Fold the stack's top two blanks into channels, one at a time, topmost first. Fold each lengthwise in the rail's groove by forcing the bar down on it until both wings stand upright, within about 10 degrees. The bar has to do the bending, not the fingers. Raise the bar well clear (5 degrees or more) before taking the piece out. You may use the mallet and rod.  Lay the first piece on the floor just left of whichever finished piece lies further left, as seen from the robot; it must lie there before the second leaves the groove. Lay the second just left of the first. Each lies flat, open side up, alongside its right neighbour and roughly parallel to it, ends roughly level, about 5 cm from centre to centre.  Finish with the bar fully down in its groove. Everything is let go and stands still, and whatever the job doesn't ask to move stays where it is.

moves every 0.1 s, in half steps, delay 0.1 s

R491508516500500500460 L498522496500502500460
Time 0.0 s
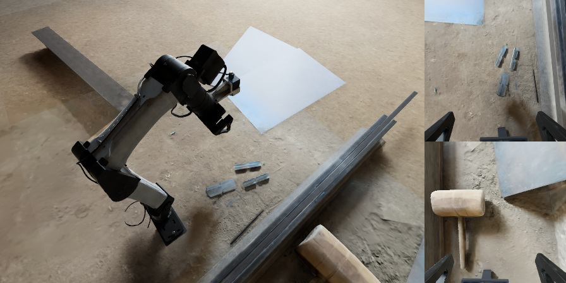C555 R609626218537588528560501420095 L507625359539588525558498419095

R481518534500500500460 L495544493499504502460
R465536565499500502460 L490584484497510500460
R454542584498502499477 L489602480498514499460
R448546603498506496486 L488624477500518494465
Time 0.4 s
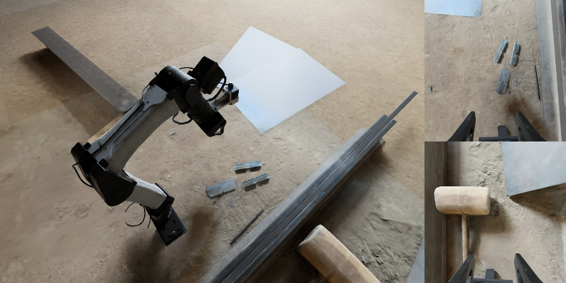C555 R603633228532590529564501423035 L505639356536591521557496418028

R449550612500510494500 L493632481501520493485
R453552616501514493500 L497640482502522491500
R458558619500518494500 L503640484503524490500
R460564624500518494500 L505640485503524487500
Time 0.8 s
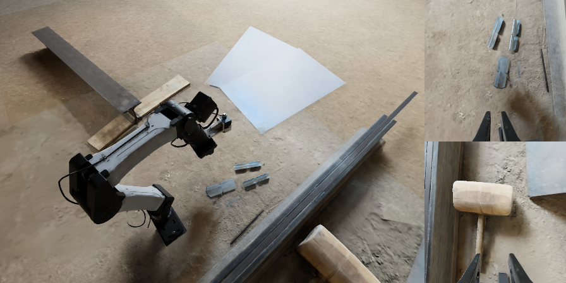C555 R591642247531591528568499427033 L500665350535593513550493413013

R457564627501518496500 L506638490505524485500
R454564624502518494500 L512638495505522485500
R453560626502516494500 L518638500506522487500
R453556628504514493500 L531622513509518487500
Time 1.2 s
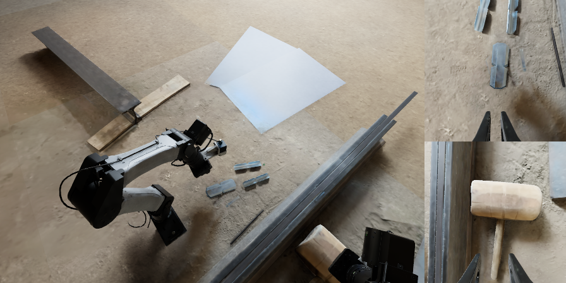C555 R580656267530593523567496426033 L497692345535593506541490410013

R453550634507512492500 L537606524510512485500
R454558627507512492500 L545578536514508483500
R454568618505510494500 L548562539514506483500
R464578591505510494500 L544542532513504485500
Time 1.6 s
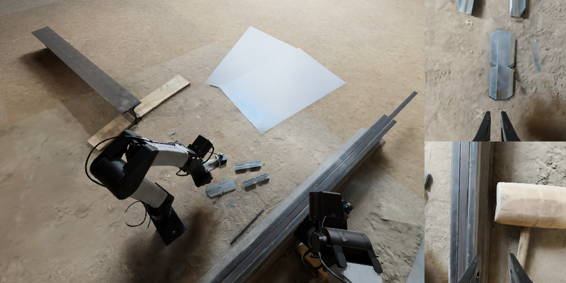C555 R570668288531593522566495425033 L499709347536593505539490408013

R473580572505508494500 L537530524509504487500
R484568549505508494500 L527516515506502490500
R490560539505508494500 L518510507504502493500
R493548526504506493500 L511506499500502494500
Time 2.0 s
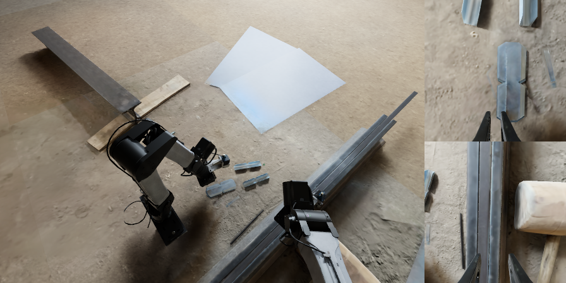C555 R565680297531592522565497424033 L503713351540591509537493408013

R493542518502504494500 L507504492
R498532509500504494500 L502506489
R500524506498502493500 L500504487
R503518500497502495500 L499504486
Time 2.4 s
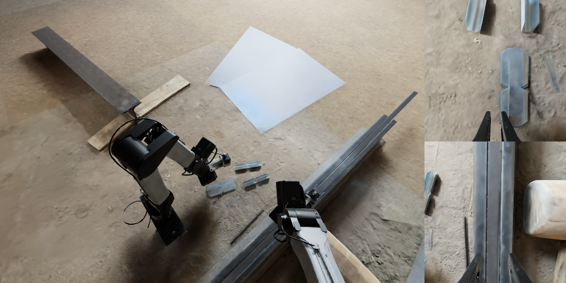C555 R564684300531592524564498423033 L504713352541591510537493407013

R503514497497502495500 L499504486
R502512494495502493500 L499504489
R501512493495502493500 L498504490
R502512491495502493500 L497502495
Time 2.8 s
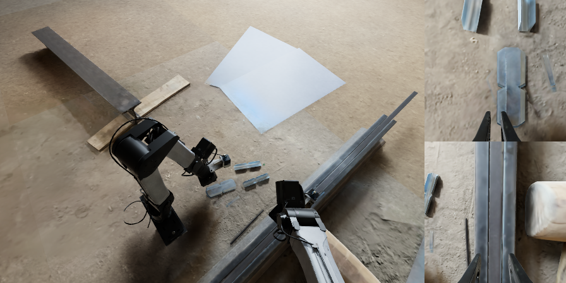C555 R564685301532591525564499423033 L504714350541591508536492407013

R502512491494502495500 L498502496
R502512491494502495500
R502510494
R502504494
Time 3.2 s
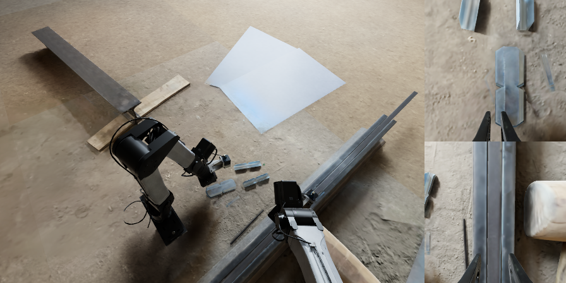C555 R564686300534591523563496423033 L504714350542591508536491407013

R501500496
R500498497
hold
hold
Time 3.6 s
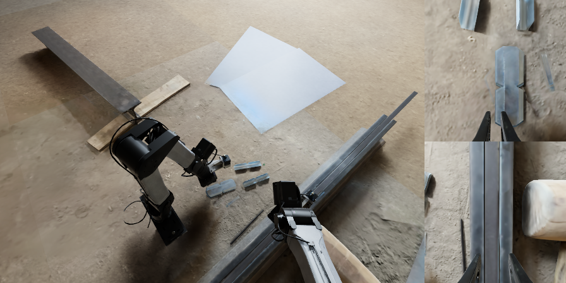C555 R564687300535591522563495422033 L504714350541591507536491407013

hold
hold
R500496503
R500496503
hold
R500496503
R500496503
R500496503
R500496503
R500496503
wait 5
L500506500
L501512498
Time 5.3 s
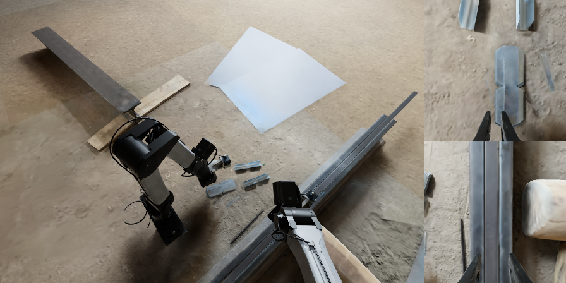C555 R564686300535591522563495422033 L504714350541591507536491407013

L501514498
L503512503
L506510508505502497500
L506510511507502495500
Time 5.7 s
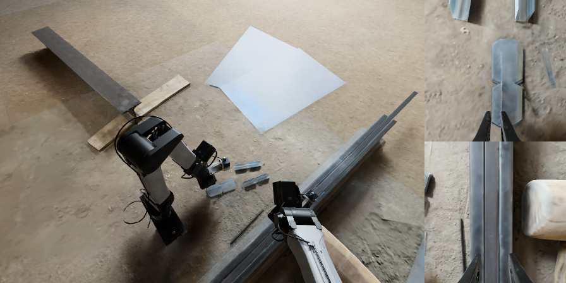C555 R564686300535591522563495422033 L503717348540592505536489407013

L506512511507502495500
L506512511507500495500
L508510512507500495500
L508510512507500495500
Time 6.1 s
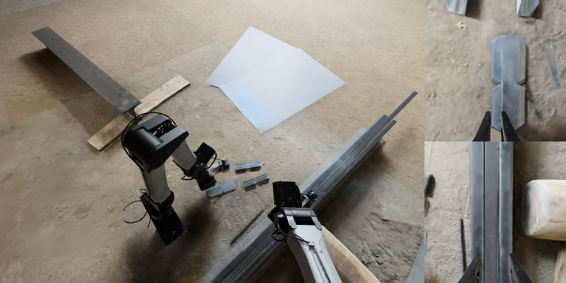C555 R564686300535591522563495422033 L503720348540592505536489407013

L508510512507502495500
L508510512505502497500
L508510512505502497500
L508510512507500495500
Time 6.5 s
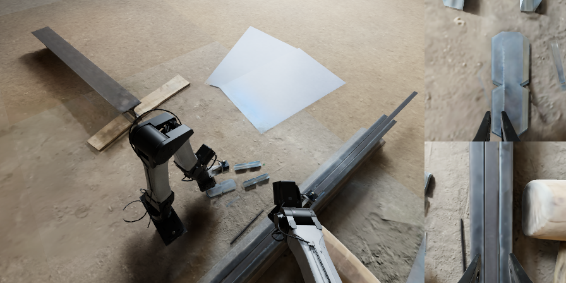C555 R564686300535591522563495422033 L503723348540592505536489407013

L508508512507500495500
L506508511507500495500
L506508511505502497500
L500500500500500500500
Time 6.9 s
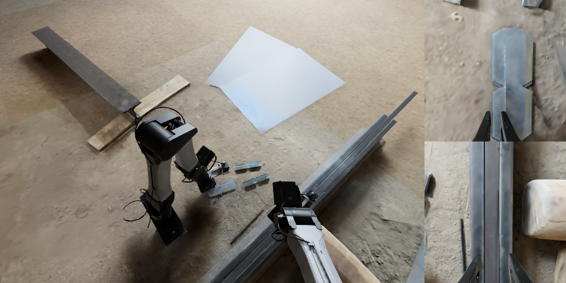C555 R564686300535591522563495422033 L503724347540591505536490407013

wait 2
L498496499
L497494500
L497494500
L500496497
L502496494
L505496488
L506498481
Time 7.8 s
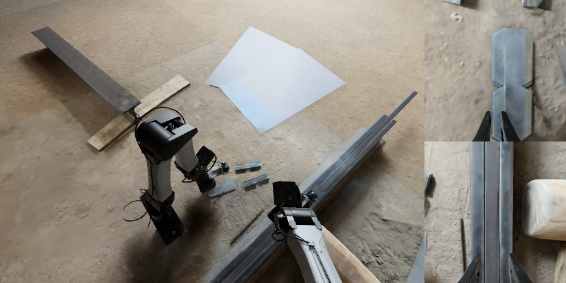C555 R564686300535591522563495422033 L503724347540591506536490407013

L505498475
L506498471
L508498472
L505498475
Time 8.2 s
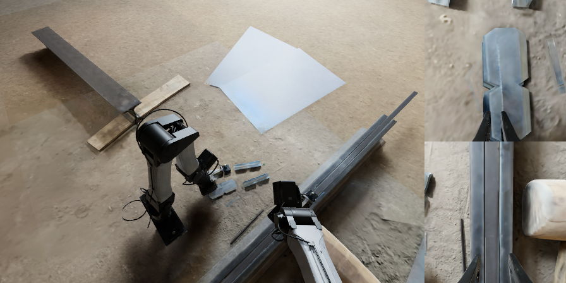C555 R564686300535591522563495422033 L505724344540591506535491407013

L503498484
L500498484
L499498489
L498496490
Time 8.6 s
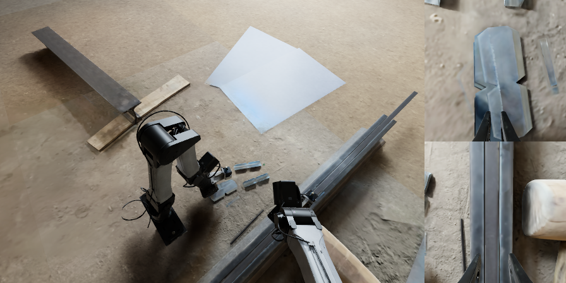C555 R564686300535591522563495422033 L505724342540591506536491407013

L497488492
L497480492
L500474494
L501472498
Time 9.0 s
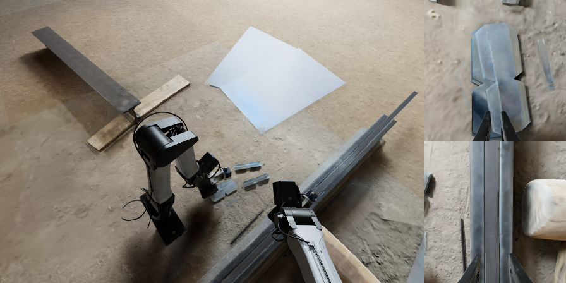C555 R564686300535591522563495422033 L505723341539592506536490407013

L501482498
L503488500
L504492501
L507490504
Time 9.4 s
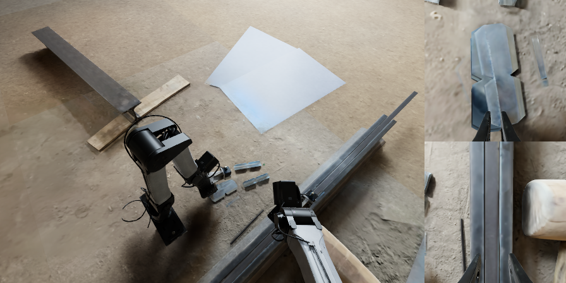C555 R564686300535591522563495422033 L504721340538592505537490407013

L510490506
L512490508502500494500
L512490508502500494500
L510492506
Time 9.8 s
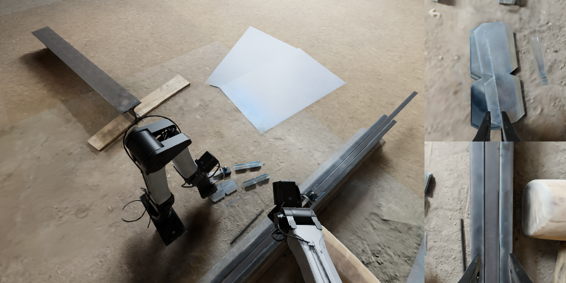C555 R564686300535591522563495422033 L504721340538592505537489408013

L508494507
L506496505
L505496504
L505498504
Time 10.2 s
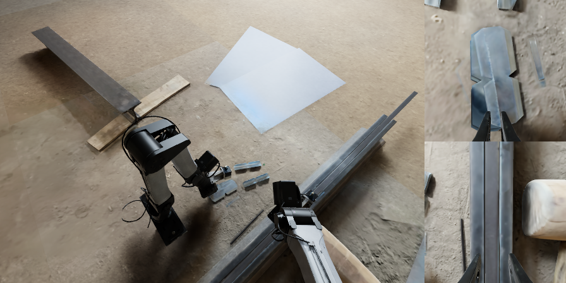C555 R564686300535591522563495422033 L505720341540592505536489407013

hold
hold
hold
hold
L503502500504496501540
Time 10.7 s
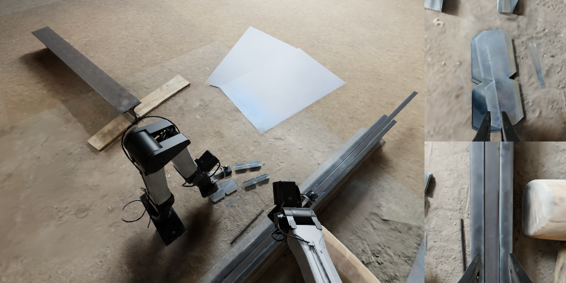C555 R564686300535591522563495422033 L505720341540591505536489407013

L507502498509494502540
L513506498516486506530
L513510498521480510509
L506512500521474510505
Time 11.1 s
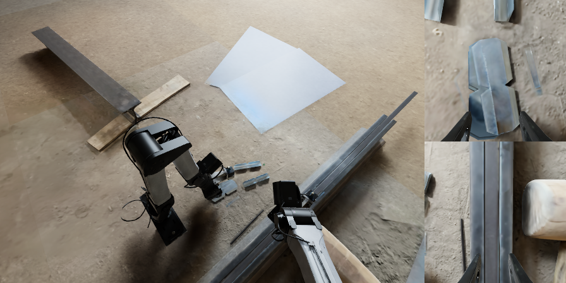C555 R564686300535591522563495422033 L509720340541591511537494407060

L498514506521470510500
L491514511518472510500
L488514511516474509500
L488512511513478509500
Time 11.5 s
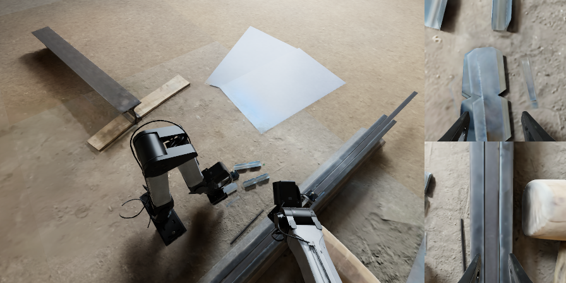C555 R564686300535591522563495422033 L512721339537590520545502411060

L488510511512482508500
L488512511509488508500
L488514511508490507500
L489516509506494505500
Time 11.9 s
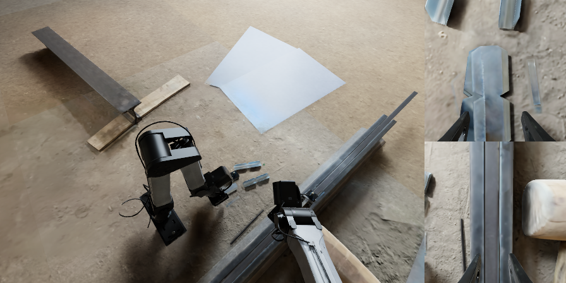C555 R564686300535591522563495422033 L511722339534591525549505413060

L491514508506496502500
L492512509506496502500
L491512508505496504500
L488514505505496504500
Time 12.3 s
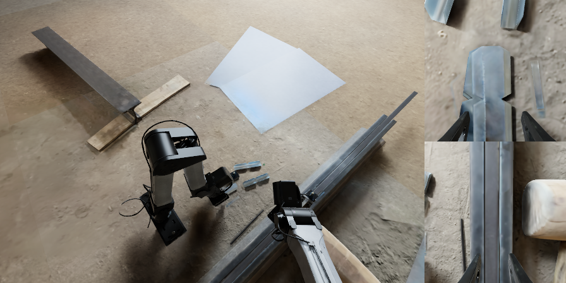C555 R564686300535591522563495422033 L512723339535590526550505413060

L485514505503496505500
L485514505503496505500
L483512504503496505500
L485512503503498505500
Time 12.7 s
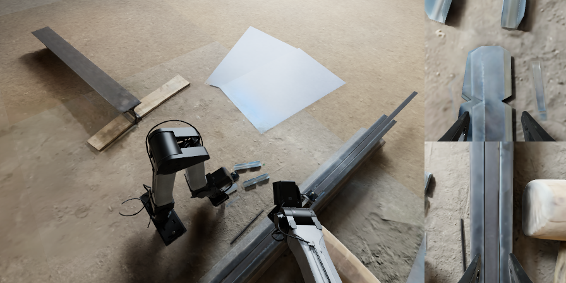C555 R564686300535591522563495422033 L512724339535590526550505413060

L482510503503496505500
L482510503505496507500
L480510502505496507500
L479510503503496508500
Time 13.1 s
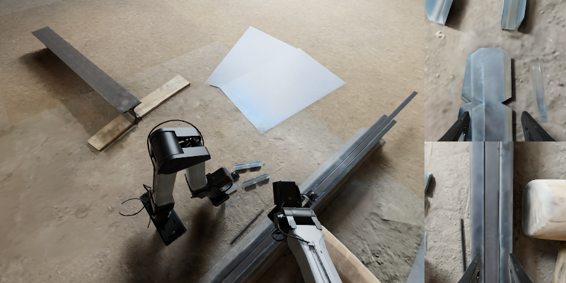C555 R564686300535591522563495422033 L512724340535590527550506414060

L482508500502498507500
L489504501
L490504499
L493504499
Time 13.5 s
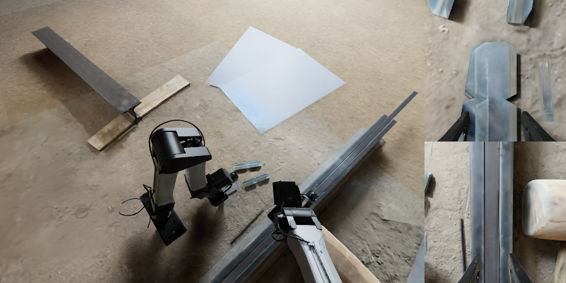C555 R564686300535591522563495422033 L511725340533590528551508414060

L496502499
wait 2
L498502499
hold
L498504499
L498506499
L498504499
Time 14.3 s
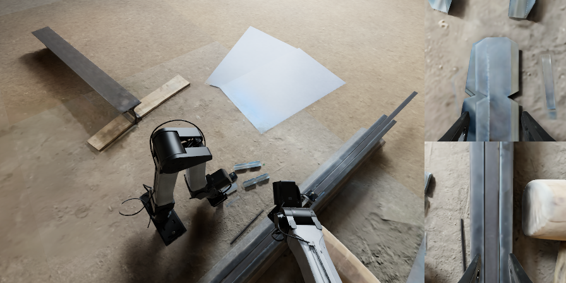C555 R564686300535591522563495422033 L510725340532590528551508414060

hold
hold
L500504497
L500504497
hold
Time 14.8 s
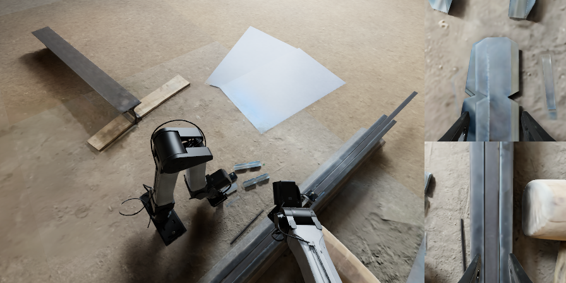C555 R564686300535591522563495422033 L510725340533590528551508414061

hold
hold
L498502499500500500483
L498504499500500500483
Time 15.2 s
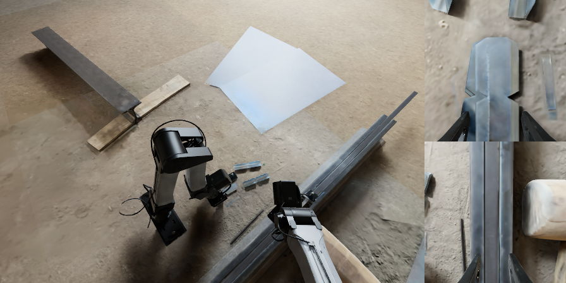C555 R564686300535591522563495422033 L510725340532590530552509415054

L501504496497502500490
L501504493
L501504493
L501504493
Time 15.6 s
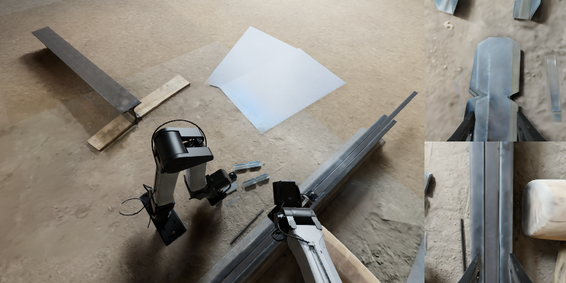C555 R564686300535591522563495422033 L509725341532590530552510415048

L501504493496502499506
L501504493
L501504493
L501504493
L501504493
L502504491
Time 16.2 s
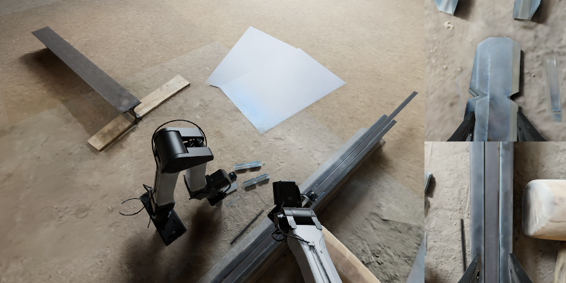C555 R564686300535591522563495422033 L509725341532590530552510415048

L502504491
L501504493
R500516500 L501504493
R498530499 L501504493
R498538499 L501504493
R500544497500502500500 L501504493
R498540499 L501504493
R500536500 L501504493
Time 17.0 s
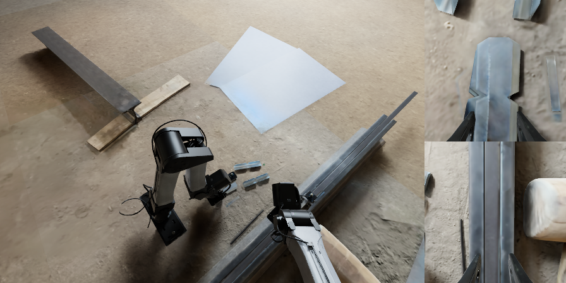C555 R564689300535591523563496422033 L509725341532590530552510415048

R500536497 L501504493
R500540497 L501504493
R499546492 L501504493
R498552490 L501504493
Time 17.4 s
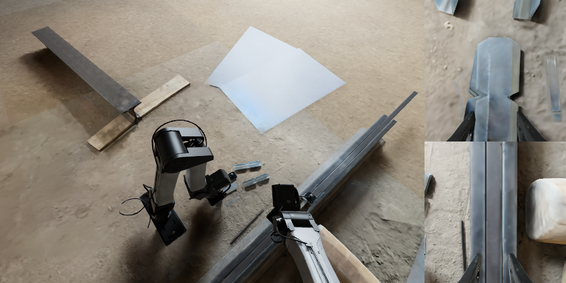C555 R564690301535590525563497422033 L509725341532590530552510415048

R499560486494502500500 L502502491
R498562487494502500500 L502504491
R498558490 L501504493
R499552492 L501504493
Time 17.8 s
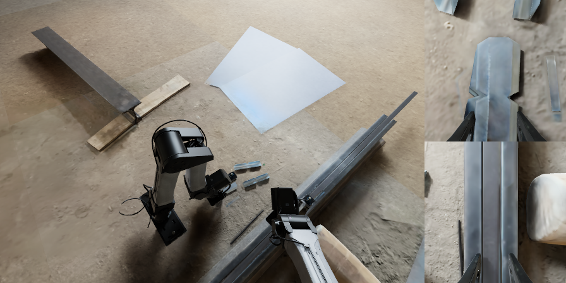C555 R564693300535590525563498422033 L509725341532590530552510415048

R498552487492502501500 L501504493
R497552485492502501500 L501504493
R496552483490500502500 L501504493
R497552482490500502500 L501504493
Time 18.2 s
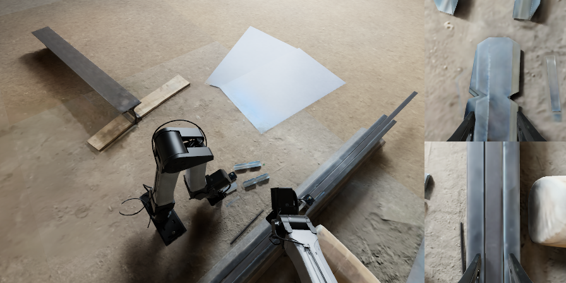C555 R565693301535590527562499422033 L509725341532590530552510415048

R497552482490500502500 L502504491
R496552480489500504500 L501504493
R496552480489500504500 L501504493
R494552479487500502500 L501504493
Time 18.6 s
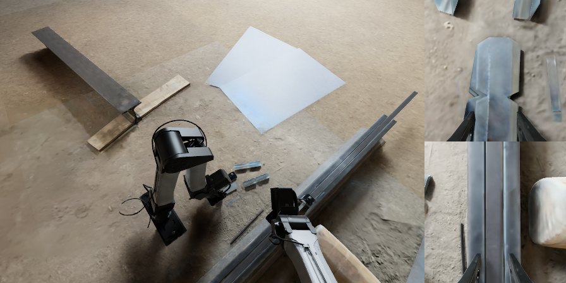C555 R565693301536589527562499422033 L509725341532590530552510415048

R493552481487500502495 L501504493
R493552481489500504495 L501504493
R496552480489500504495 L501504493
R494552482489500504495 L502502491
R493552481489500504495 L502504491
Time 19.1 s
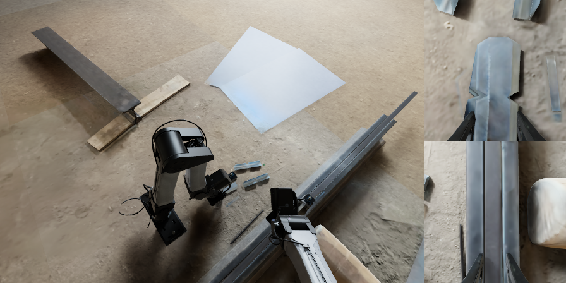C555 R565693301537589527562498422025 L509725341532590530552510415048

R492552482489500506495 L501504493
R492552482489500506495 L501502493
R491552479488500505495 L501504493
R491552479488500505495 L501504493
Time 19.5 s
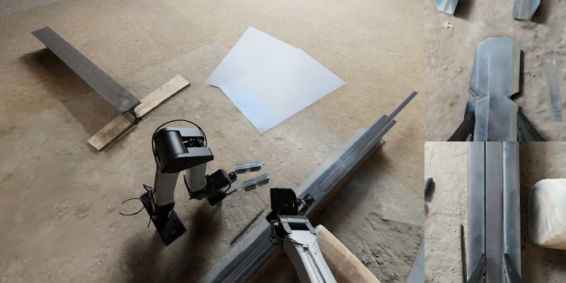C555 R565693301537589528562499422019 L509725341532590530552510415048

R493550478488500505495 L501504493
R493550478488500505495 L501504493
R493550478488500505495 L502502491
R493550478488500505508 L501504493
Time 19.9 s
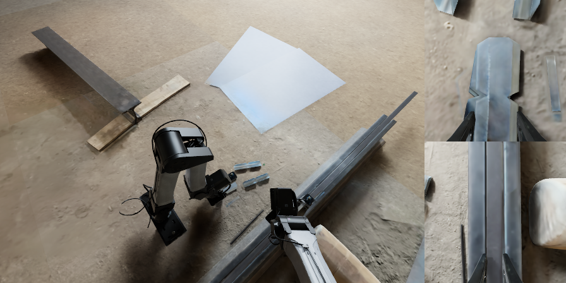C555 R565693301537589528562499422019 L509725341532590530552510415048

R493550478486500504500 L501504493
R493550478488500505500 L501504493
R493550478488500505500 L502502491
R493550478488500505500 L501504493
R493550478488500505500 L501504493
R493550478488500505500 L501504493
R493550478488500505500 L501504493
R490548481488500505490 L501504493
R489544482489500506490 L501502493
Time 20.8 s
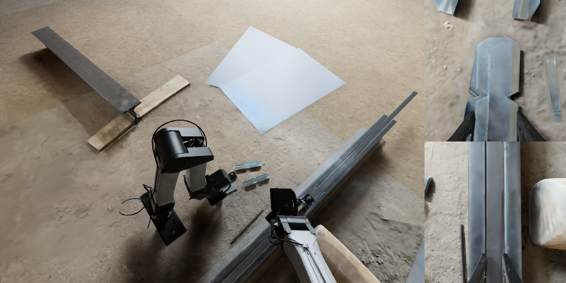C555 R565693301537589528562499422019 L509725341532590530552510415048

R490536484489500506490 L502504491
R492530485488500505490 L501504493
R492520488489500506490 L501502493
R491510489489500506490 L501504493
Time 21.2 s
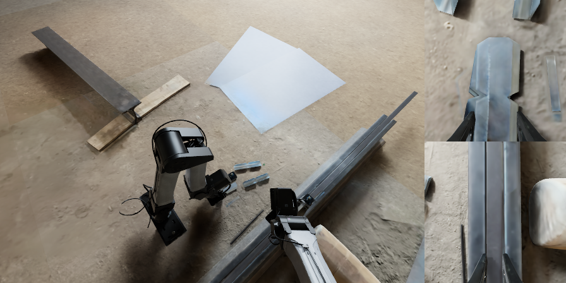C555 R565693301537589528562499422019 L509725341532590530552510415048

R491500492489500506490 L501504493
R491492495490500505490 L501504493
R492484493493500502490 L501504493
R492476493 L501502493
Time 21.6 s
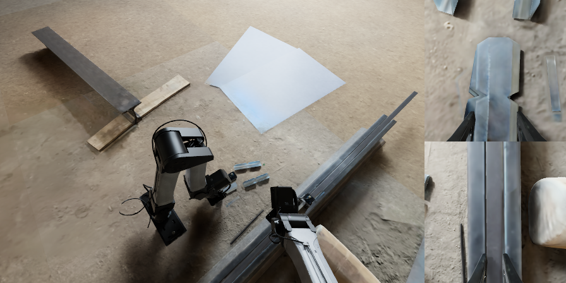C555 R565693301536590526562498422019 L509725341532590530552510415048

R492468493498500499490 L501504493
R492462493 L501504493
R492464493 L502502491
R492466493 L502502491
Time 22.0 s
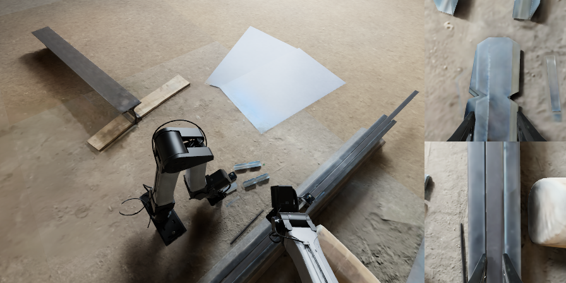C555 R565693301536590525562497422019 L509725341532590530552510415048

R492468493 L502504491
R492468493 L501504493
R492468493 L501504493
R492468493 L501504493
R492470493 L501504493
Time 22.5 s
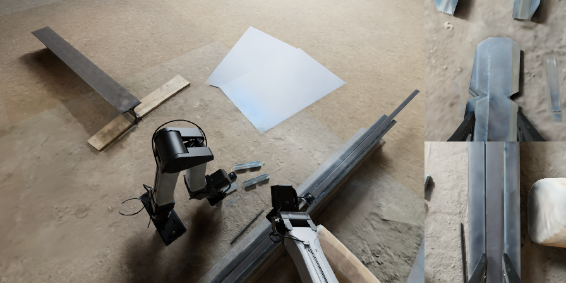C555 R565692301536590525562497422019 L509725341532590530552510415048

R492474493 L501502493
R492478493 L501504493
R494484495 L501504493
R494492495 L501502493
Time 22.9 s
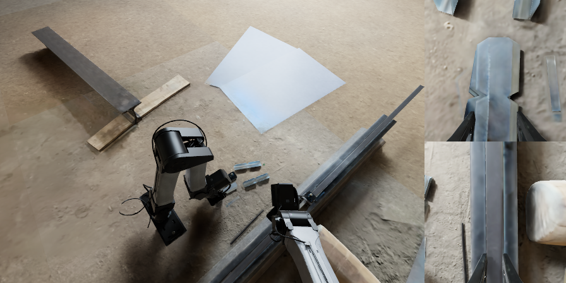C555 R565689301537589525562497421019 L509725341532590530552510415048

R495500493 L501504493
R495506493 L501504493
R495514496 L501504493
R495516496 L501504493
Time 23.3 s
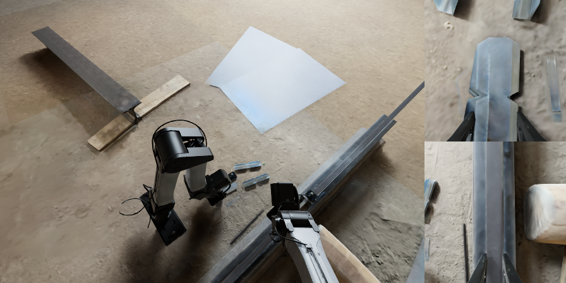C555 R565686301538589526562497421019 L509725341532590530552510415048

R495518496 L501502493
R495506496499500502521 L501504493
R494496495500500500521 L501504493
R496504499500498500516 L502504491
